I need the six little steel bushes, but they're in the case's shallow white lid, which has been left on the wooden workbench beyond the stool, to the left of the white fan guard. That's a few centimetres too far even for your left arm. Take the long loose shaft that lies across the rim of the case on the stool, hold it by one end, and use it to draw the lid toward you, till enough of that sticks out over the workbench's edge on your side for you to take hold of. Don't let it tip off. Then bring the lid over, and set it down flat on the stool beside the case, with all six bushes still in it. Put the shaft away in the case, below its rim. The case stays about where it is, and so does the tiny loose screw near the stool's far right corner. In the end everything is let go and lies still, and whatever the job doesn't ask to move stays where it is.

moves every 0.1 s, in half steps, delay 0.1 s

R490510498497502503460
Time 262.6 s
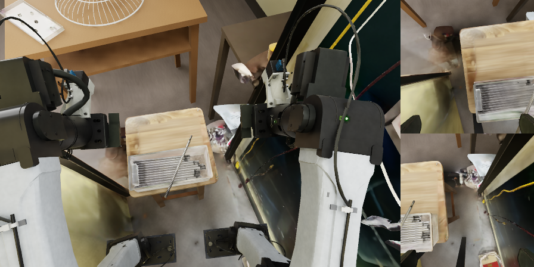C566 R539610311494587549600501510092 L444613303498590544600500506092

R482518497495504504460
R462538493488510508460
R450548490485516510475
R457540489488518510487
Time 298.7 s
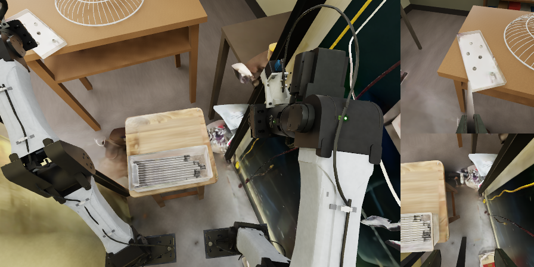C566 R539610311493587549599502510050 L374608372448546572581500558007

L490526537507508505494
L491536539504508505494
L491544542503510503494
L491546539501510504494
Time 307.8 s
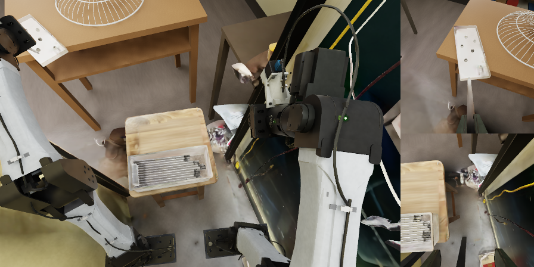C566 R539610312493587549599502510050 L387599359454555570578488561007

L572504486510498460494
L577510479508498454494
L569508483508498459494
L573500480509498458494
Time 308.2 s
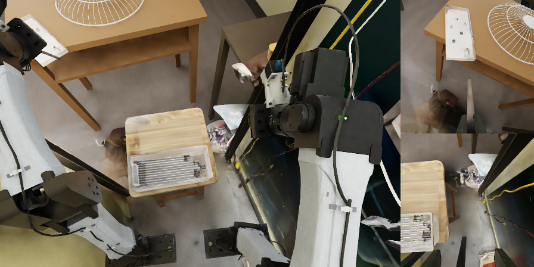C566 R539610312493587549599502510050 L398600354463561570572471563007

L577502474508496457494
L570506477506496461494
L571506476506496458494
L575512471502494453494
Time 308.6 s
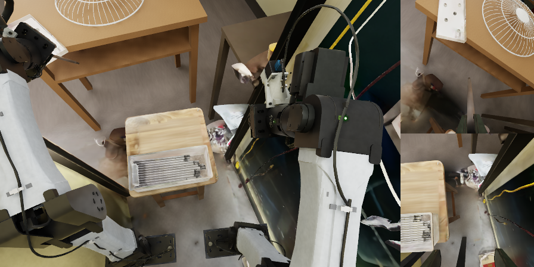C566 R539610312493587549599502510050 L408599348471564571563457564007

L567516474501496457494
L570514475501494457494
L573518469499492456494
L566518473499494459494
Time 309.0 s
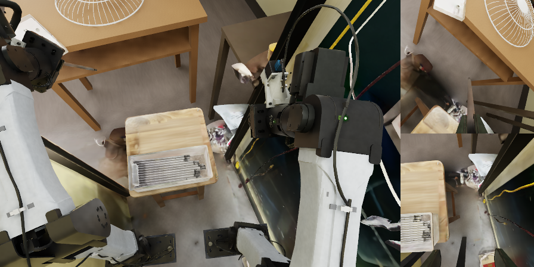C566 R539610312493587549599502510050 L418601342480569569551447568007

L568516471499492459494
L571520466495490454494
L563522470495492460494
L563522470493490458494
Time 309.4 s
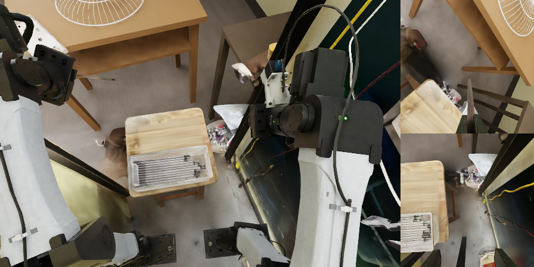C566 R539610312493587549599502510050 L428603334489573567537440571007

L568526463491490455494
L561526469492492460494
L561524467492490460494
L564528461489488457494
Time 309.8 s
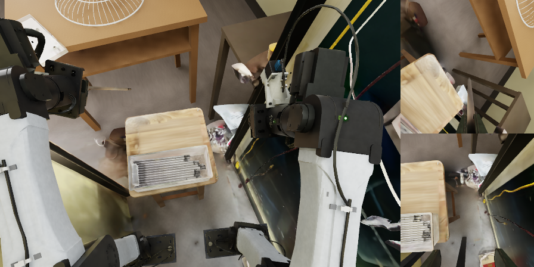C566 R539610312493587549599502510050 L436606327498577564521438575007

L558526466488490461494
L560526465486488459494
L564532461484486456494
L557530468485488460494
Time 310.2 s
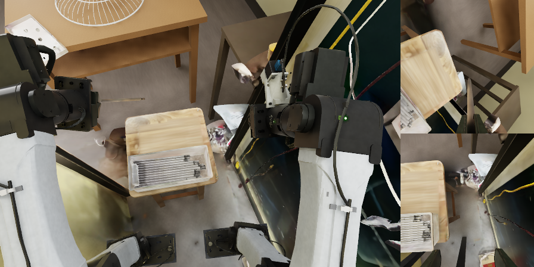C566 R539610312493587549599502510050 L444609319506580560505440580007

L557528465485486460494
L559530458482484457494
L553530463482488463494
L554528462480486462494
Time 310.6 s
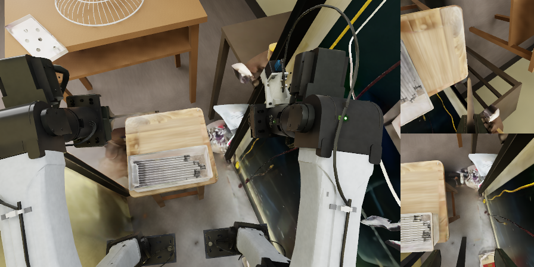C566 R539610312493587549599502510050 L452613311514583554489447584007

L559532458478484458494
L551528464479488463494
L551526462479484463494
L555530456475482461494
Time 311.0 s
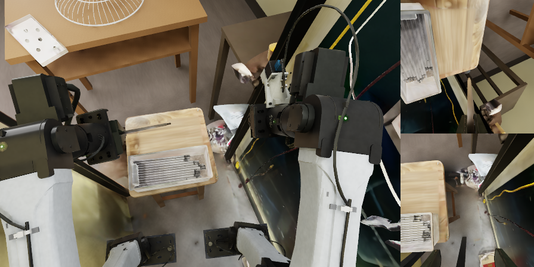C566 R539610312493587549599502510050 L458617303522585548475457587007

L548528464476486465494
L549526461475484464494
L553530455472482461494
L547526463474486467494
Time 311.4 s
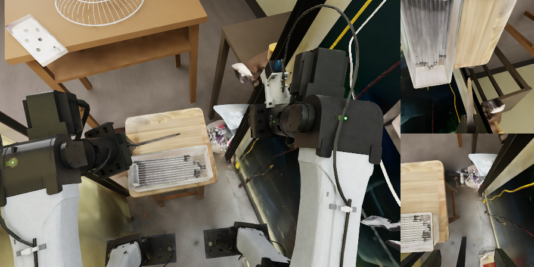C566 R539610312493587549599502510050 L464621295529586542463470588007

L547526466474486467494
L547534463470488465494
L541552471469498466494
L534558487474508470494
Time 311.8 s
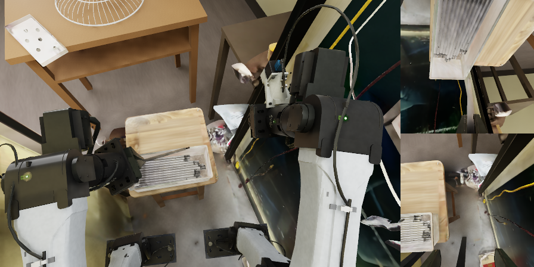C566 R539610312493587549599502510050 L469626287537587534454486587007

L522564513484524475494
L512564529490534479494
L504556536496536483494
L508534525498528486494
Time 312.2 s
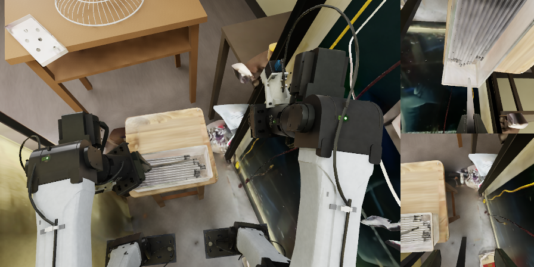C566 R539610312493587549599502510050 L471637287545586521461498592007

L508528522501524486494
L507526523501522486494
L504532523498520486494
L504530520497518487494
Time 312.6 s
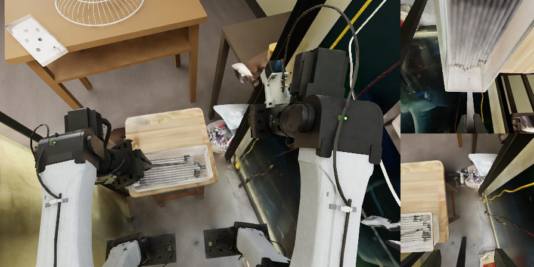C566 R539610312493587549599502510050 L471641290549586516472498596007

L507526518498516488494
L506520516500512487494
L506522516497510487494
L506522516496510485494
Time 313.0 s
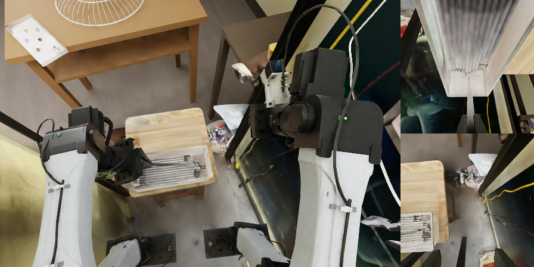C566 R539610312493587549599502510050 L470644291550586513479497598007

L506524516496510485494
L507518515497508487494
L508512512497506487494
L508510509497502487494
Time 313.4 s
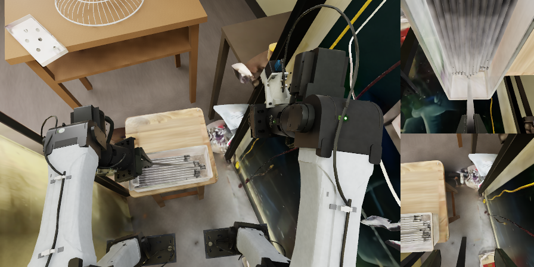C566 R539610312493587549599502510050 L470646292551586511483497599007

L509508511495502488494
L509508511494500487494
L508508509494500487494
L506504508497500490494
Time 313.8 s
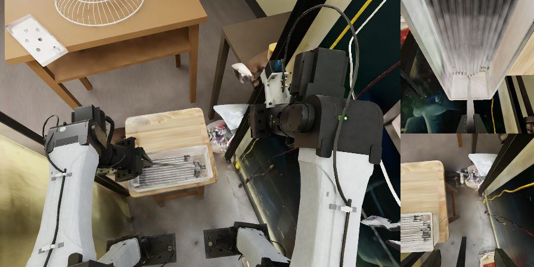C566 R539610312493587549599502510050 L470647293552585509484499599007

L505500506499500493494
L504498505
hold
hold
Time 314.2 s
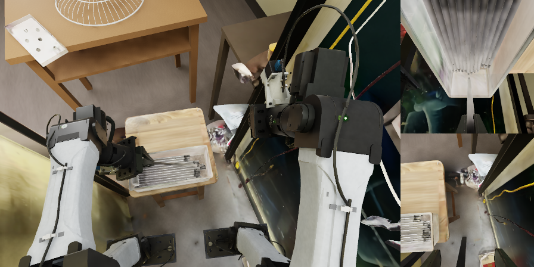C566 R539610312493587549599502510050 L471647293556583508484500599007

hold
hold
L498502501501500502508
L498506501
L498518501500500506500
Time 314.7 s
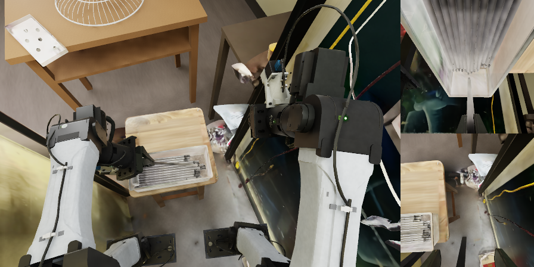C566 R539610312493587549599502510050 L471647293556583509484500599008

L497528500499500508500
L492544494495500512500
L487554488490500516500
L479560484488500520500
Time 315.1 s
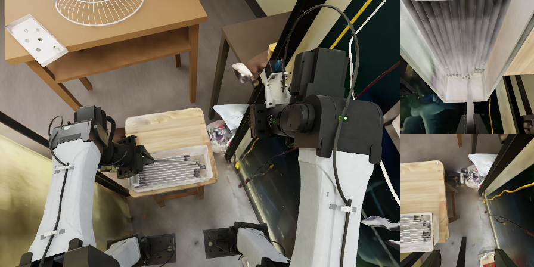C566 R539610312493587549599502510050 L470650295554583512484496599008

L473568481487500524500
L478554480487498522500
L478552480487498522500
L478550480488498520500
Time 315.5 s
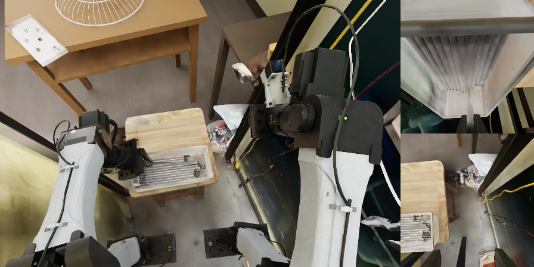C566 R539610312493587549599502510050 L468657295549586511484496599008

L479550481488500520500
L480546480488500520500
L482542481488500520500
L483538480489500518500
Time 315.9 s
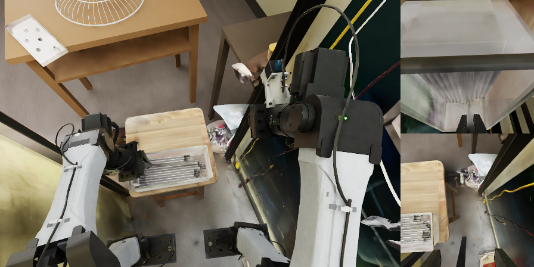C566 R539610312493587549599502510050 L466661295545589511484496599008

L484536482489500518500
L484536482489498518500
L484536482489498518500
L486534480489498515500
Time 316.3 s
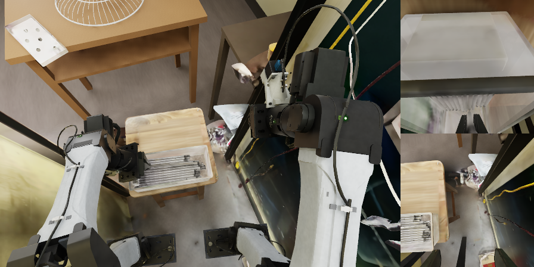C566 R539610312493587549599502510050 L465664295542590510484496599008

L487530482490500513500
L490524482489500512500
L491520484491500511500
L491520484491500511517
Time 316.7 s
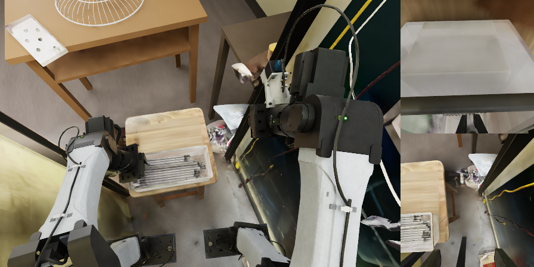C566 R539610312493587549599502510050 L464666295541591510484497599008

L491518484491500511517
L491518484491500511509
L495514488494500508500
L498508491497500505500
